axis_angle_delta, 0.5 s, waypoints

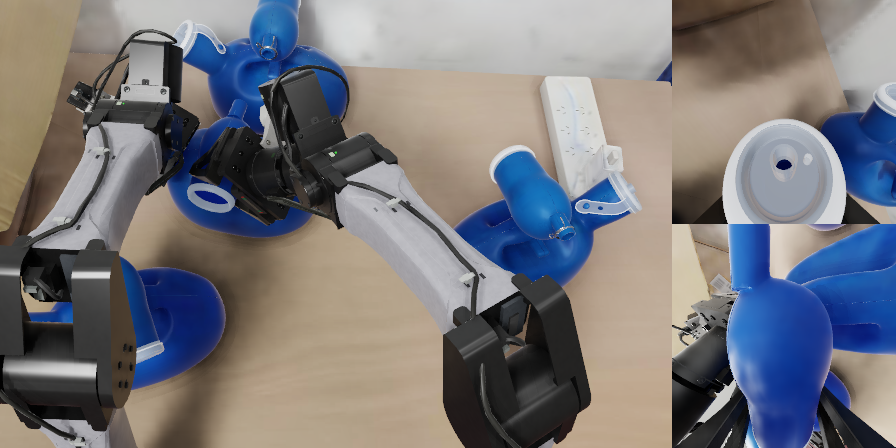R 386 134 174, 25 72 -65, -17 -63 -76, 61. L 479 230 114, 50 19 -85, 81 -46 37, 51. Camera -16 14 853, 46 -3 -89, 2 -100 5

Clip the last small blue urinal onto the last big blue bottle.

right position: 2.8 -0.8 0.2; rotation: -0.17 -0.27 0.95 1.3; gripper: 2.1
left gripper: 1.1
